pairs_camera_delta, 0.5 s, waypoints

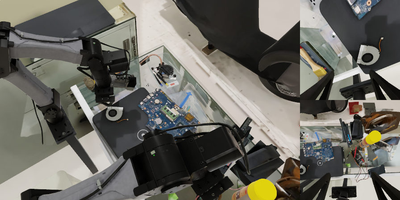R 129 151 552, 44 23 87, 53 71 -46, 92. L -159 -19 919, 5 51 86, 8 86 -51, 81. Camera 872, 0 -52 -85

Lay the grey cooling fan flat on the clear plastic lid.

R: position x=+0 y=+0 z=+0 | L: position x=+15 y=+48 z=-23 rotation rx=-0.7 ry=+3.8 rz=+9.5 grip=+1
